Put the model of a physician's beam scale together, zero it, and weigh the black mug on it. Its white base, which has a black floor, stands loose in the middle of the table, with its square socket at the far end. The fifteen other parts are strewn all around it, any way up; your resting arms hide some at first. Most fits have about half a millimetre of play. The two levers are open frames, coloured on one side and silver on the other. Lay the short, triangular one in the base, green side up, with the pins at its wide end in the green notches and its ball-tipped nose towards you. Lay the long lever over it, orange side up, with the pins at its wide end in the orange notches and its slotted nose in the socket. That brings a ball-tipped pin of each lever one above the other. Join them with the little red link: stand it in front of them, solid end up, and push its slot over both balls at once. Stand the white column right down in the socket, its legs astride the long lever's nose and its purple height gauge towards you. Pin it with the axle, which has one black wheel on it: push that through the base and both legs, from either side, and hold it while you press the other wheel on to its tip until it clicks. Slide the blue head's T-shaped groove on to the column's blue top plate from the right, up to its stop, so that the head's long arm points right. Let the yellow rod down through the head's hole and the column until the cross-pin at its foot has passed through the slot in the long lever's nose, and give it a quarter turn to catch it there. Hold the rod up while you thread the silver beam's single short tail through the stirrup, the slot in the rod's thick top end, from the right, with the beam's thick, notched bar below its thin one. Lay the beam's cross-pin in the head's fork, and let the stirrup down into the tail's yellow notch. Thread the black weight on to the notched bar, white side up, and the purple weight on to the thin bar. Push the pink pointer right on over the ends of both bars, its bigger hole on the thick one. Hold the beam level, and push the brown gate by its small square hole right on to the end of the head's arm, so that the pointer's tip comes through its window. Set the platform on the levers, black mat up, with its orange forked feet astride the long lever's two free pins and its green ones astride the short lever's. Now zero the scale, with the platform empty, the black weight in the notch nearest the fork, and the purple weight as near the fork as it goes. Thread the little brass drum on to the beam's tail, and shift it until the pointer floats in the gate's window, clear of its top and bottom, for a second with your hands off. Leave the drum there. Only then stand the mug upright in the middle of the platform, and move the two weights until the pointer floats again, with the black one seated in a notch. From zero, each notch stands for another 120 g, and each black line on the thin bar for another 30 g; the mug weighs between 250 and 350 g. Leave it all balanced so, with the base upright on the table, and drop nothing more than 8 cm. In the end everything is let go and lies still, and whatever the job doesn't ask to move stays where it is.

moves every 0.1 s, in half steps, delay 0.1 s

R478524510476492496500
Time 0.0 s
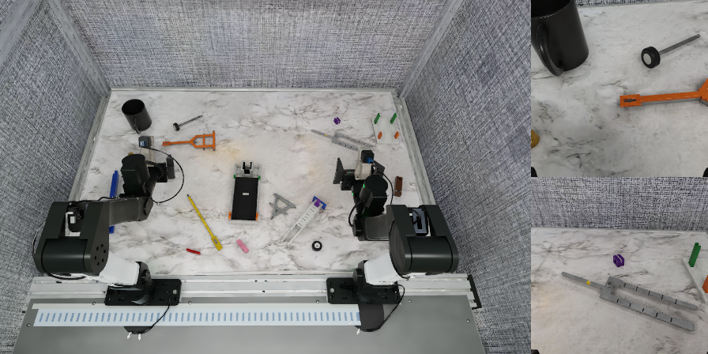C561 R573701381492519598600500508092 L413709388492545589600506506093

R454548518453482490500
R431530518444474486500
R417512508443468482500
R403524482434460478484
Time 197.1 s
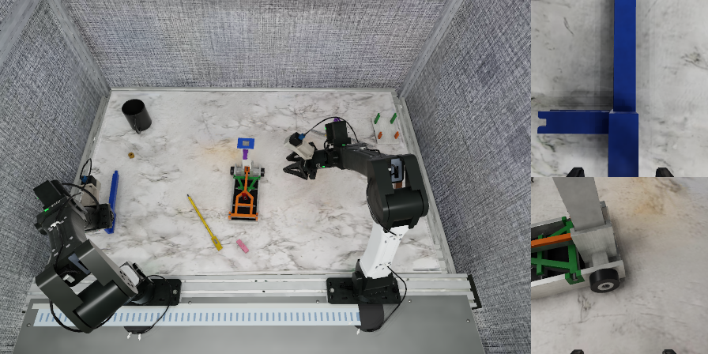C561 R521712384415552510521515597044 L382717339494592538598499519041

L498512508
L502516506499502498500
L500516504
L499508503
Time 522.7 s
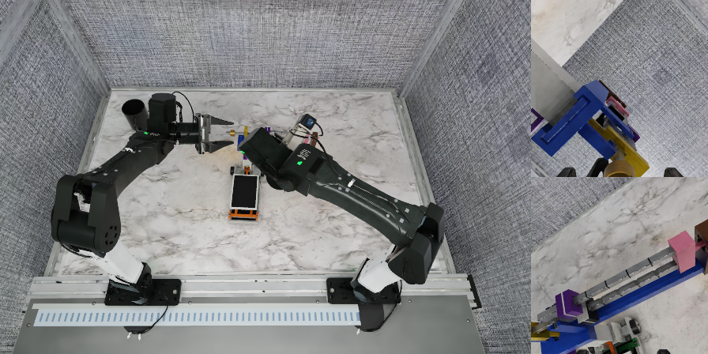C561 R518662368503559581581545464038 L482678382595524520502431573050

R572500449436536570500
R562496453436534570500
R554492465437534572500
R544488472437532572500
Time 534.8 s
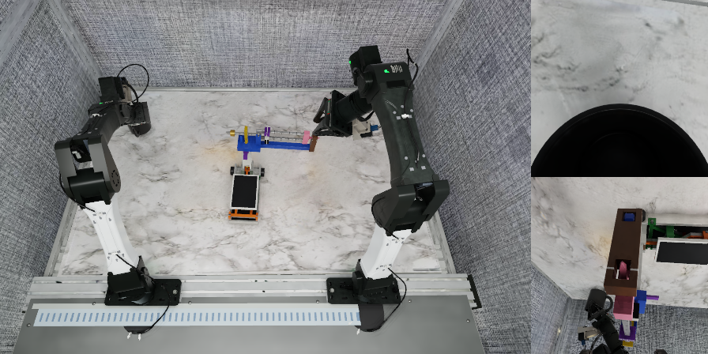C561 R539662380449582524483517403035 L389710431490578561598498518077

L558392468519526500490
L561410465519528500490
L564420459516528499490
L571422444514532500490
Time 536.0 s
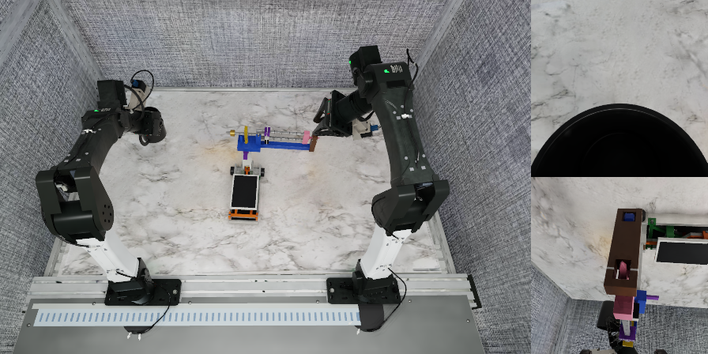C561 R539662380449582524483517403035 L411692410512578562599497484077

L561436454516528495490
L562434453516530495490
L566438450517530496490
L576444434516534495490
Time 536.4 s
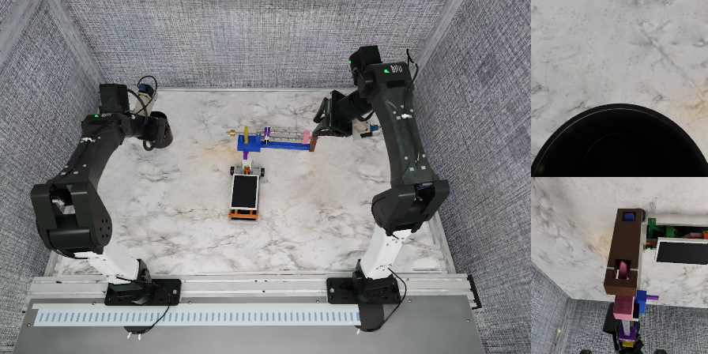C561 R539662380449582524483517403035 L419689403520577560596497473077

L565448449516530495490
L565448449516530495490
L563452447516530495490
L573458432513534494490
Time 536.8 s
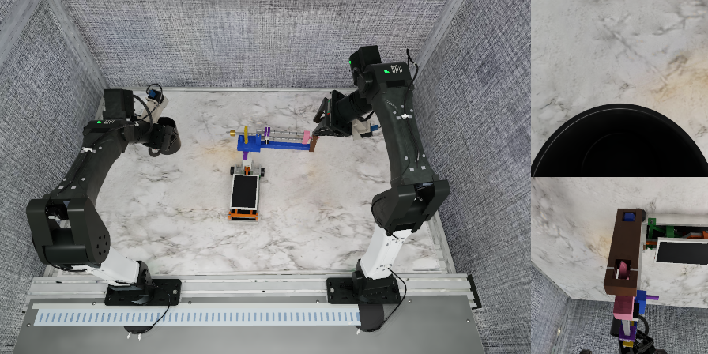C561 R539662380449582524483517403035 L427686396527577558592497461077

L562458445515528493490
L562458445515528493490
L563462443515530493490
L573464432512534492490
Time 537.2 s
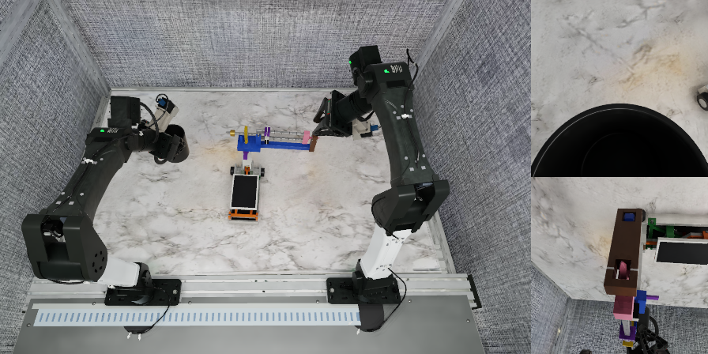C561 R539662380449582524483517403035 L436684388534577555587497451077

L561464447512528492490
L561464447513528491490
L562466441513528491490
L570468431513532491490
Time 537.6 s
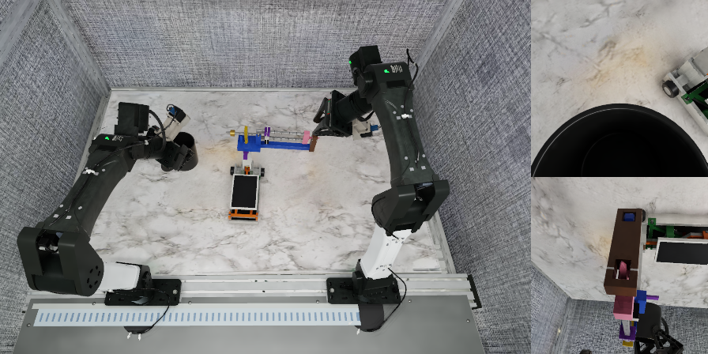C561 R539662380449582524483517403035 L444683381540577550580497441077

L582466428512534490490
L584466434512534490490
L582470440512532490490
L584476446512528490490
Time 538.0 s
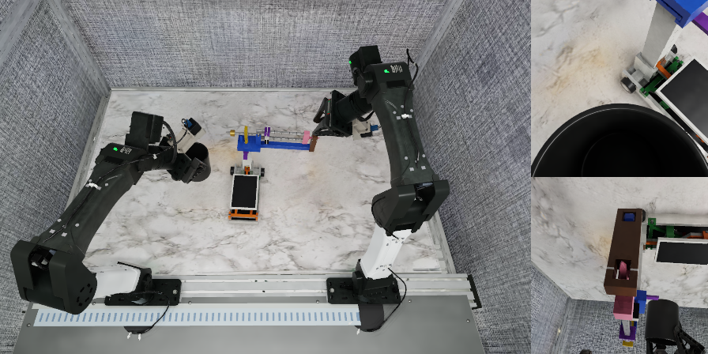C561 R539662380449582524483517403035 L456682372548576544570497429077

L586478452511526488490
L566476469511518488490
L566472481513514487490
L575474487514514489490
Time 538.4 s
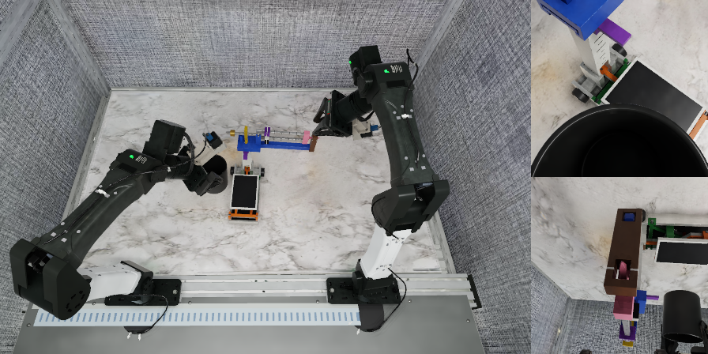C561 R539662380449582524483517403035 L468683364554576536559496419077

L565476494514510489490
L576480492513514487490
L574476497512512485490
L572474501514512484490
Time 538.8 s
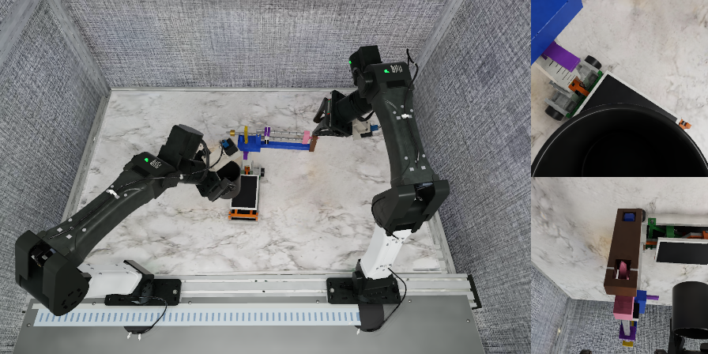C561 R539662380449582524483517403035 L478684360556576532552497415077

L564480506514510484490
L550480518514506484490
L541482523515504483490
L532478520514502484490
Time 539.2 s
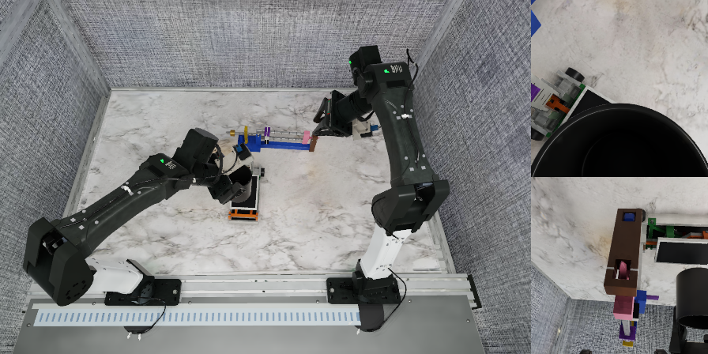C561 R539662380449582524483517403035 L485687360558576529548496412077

L524480515512502485490
L519482511510502486490
L516490511509502487490
L515496512508502490490
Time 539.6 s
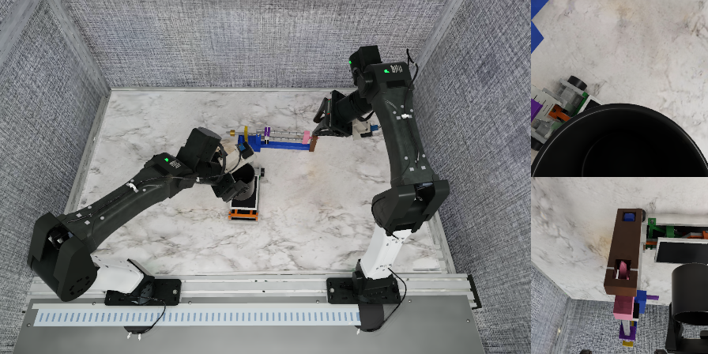C561 R539662380449582524483517403035 L487688362559575530548497412077

L514498510508502490490
L514496510508502490490
L513490509509502487490
L513484509510502486490
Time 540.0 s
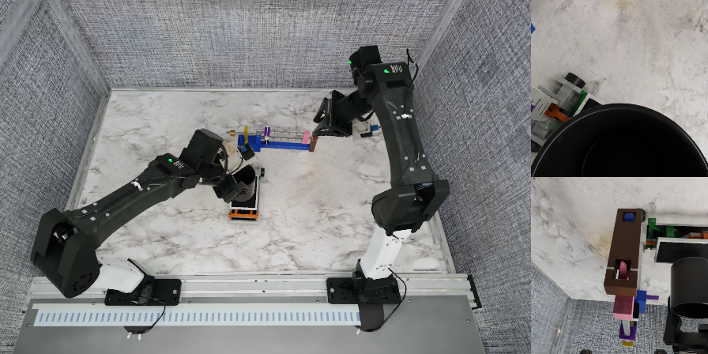C561 R539662380449582524483517403035 L487691362558576529548497412077

L513480509510502486490
L513476509511502488490
L513476509510502489490
L512476507509502487490
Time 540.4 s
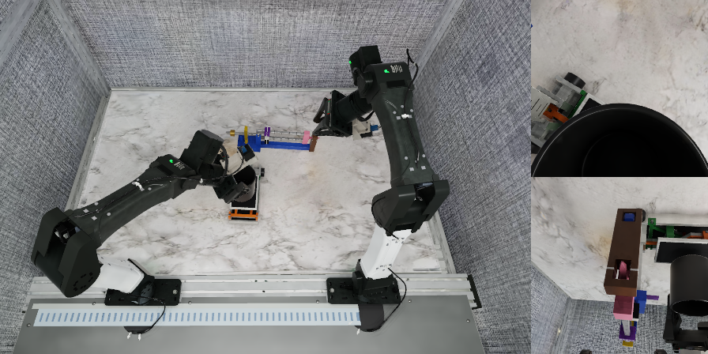C561 R539662380449582524483517403035 L487692362558576529548497412077

L510478505510502489490
L509480503508502490490
L506480501505502492490
L504480500503502493490
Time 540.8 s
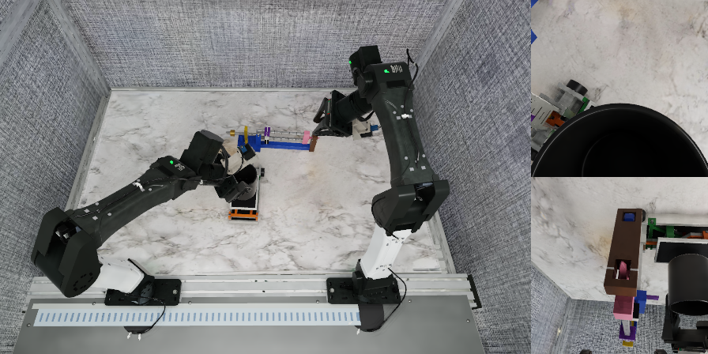C561 R539662380449582524483517403035 L488691363560574531548498412077

L502482499
L500488500
L499494503
hold
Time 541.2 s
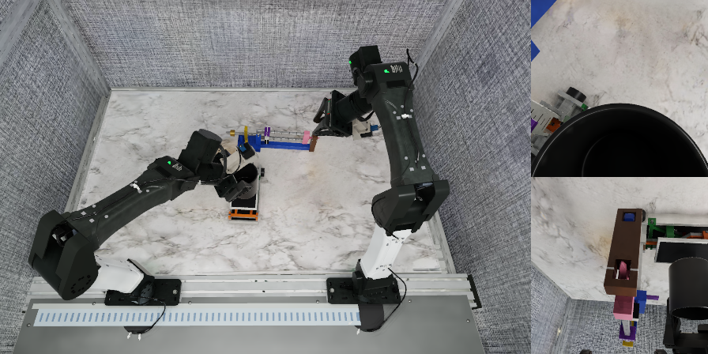C561 R539662380449582524483517403035 L489689363562572531547497412077

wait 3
L500504504
L502510506502500499490
L502512506
L504518507
L502526503
L499532503
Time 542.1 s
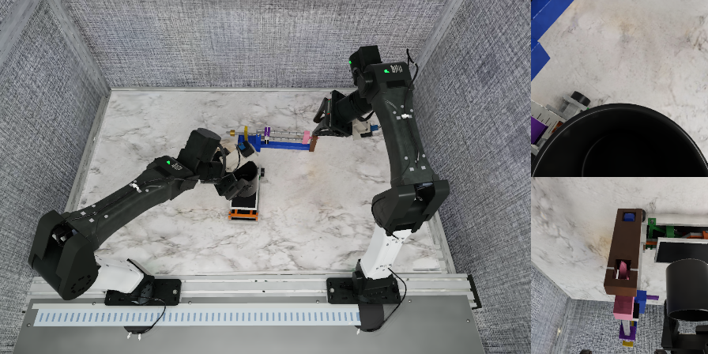C561 R539662380449582524483517403035 L489688364563570533547498412077

L498540501
L496544500
L497546499
L497546499495500503490
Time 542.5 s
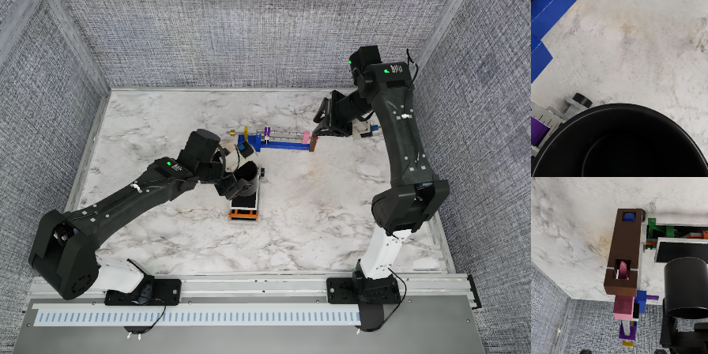C561 R539662380449582524483517403035 L489690365564569533547498412077

L499540498
L499536498
L499534498
L499534498
